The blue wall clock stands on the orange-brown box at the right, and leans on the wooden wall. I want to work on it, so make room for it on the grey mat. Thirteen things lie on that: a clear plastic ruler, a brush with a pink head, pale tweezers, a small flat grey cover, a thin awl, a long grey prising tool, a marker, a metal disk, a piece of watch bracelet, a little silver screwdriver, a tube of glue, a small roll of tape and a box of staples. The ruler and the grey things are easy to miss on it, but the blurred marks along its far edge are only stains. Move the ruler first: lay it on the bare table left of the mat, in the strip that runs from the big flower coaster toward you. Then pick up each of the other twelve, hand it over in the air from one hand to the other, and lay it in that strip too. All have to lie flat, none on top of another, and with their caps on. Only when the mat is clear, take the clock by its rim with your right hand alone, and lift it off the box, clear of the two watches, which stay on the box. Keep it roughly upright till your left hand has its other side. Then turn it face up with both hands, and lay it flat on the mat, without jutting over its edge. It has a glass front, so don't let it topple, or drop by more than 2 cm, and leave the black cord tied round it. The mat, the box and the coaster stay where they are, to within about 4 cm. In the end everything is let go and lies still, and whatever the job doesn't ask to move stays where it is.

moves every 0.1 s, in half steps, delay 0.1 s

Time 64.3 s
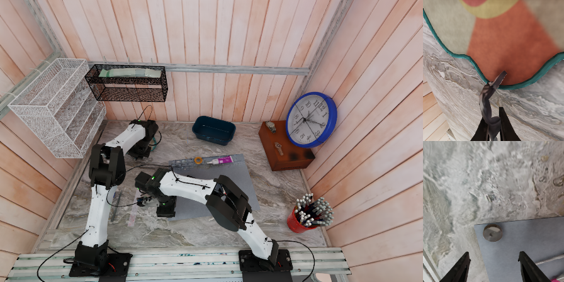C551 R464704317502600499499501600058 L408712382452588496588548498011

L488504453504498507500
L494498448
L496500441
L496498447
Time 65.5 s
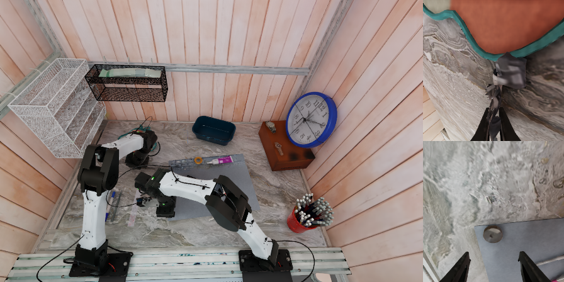C551 R464704317502600499499501600058 L407713372450587500587550501011

L499498481494500500500
L498498485
L499498489
L499498496
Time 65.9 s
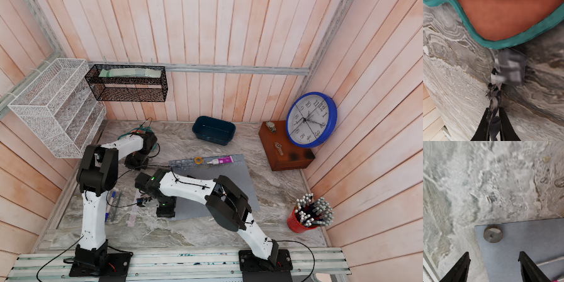C551 R464704317502600499499501600058 L407713370450587498587550500011

hold
hold
hold
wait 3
R500512500 L499496502500500500522
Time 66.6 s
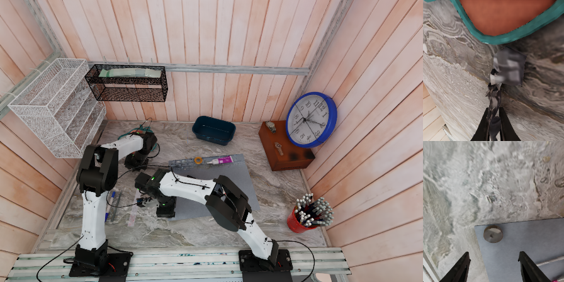C551 R464704317502600499499501600058 L407713370450587497587550500011

R499526498 L499496502500500500522
R499538498498498499500 L503498503500500500514
R496542499 L505504504
R493534502 L510498503
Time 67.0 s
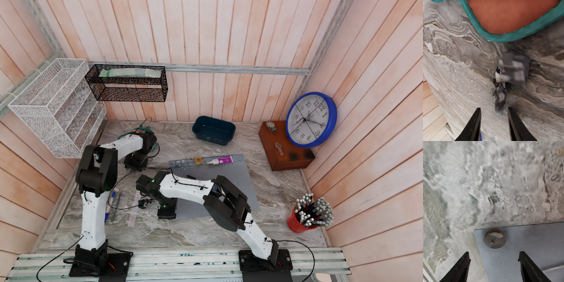C551 R465710316505600498499502600058 L406711370449586497586551500032

R491526504 L513490504
R491516504502498507500 L522474504
R491512504 L525460507
R493506502 L523458507
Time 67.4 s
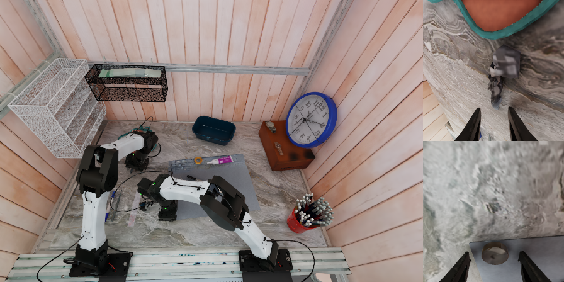C551 R465714316504600499499501600058 L410708370450587498587550498032

R493504502 L513460504
R493504502 L504464501
R495504503 L498466501
R495506503 L497466503
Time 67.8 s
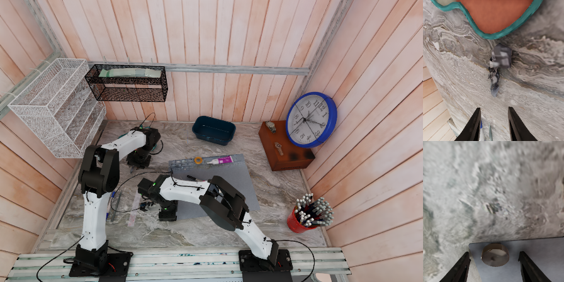C551 R465714316504600499499501600058 L411705370450586497586550498032

R493506502 L497466503
R495506503 L496466505
R495508503 L496464505506496500500
R493508502 L498464508506496500500
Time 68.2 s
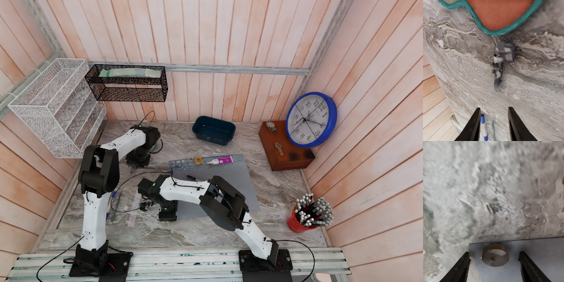C551 R465714316504600499499501600058 L411703369449586495586550497032

R495508503 L498468508506496500500
R495508503 L497474510506496500500
R495508503 L498480508506496500500
R495508503 L498480508506496500500
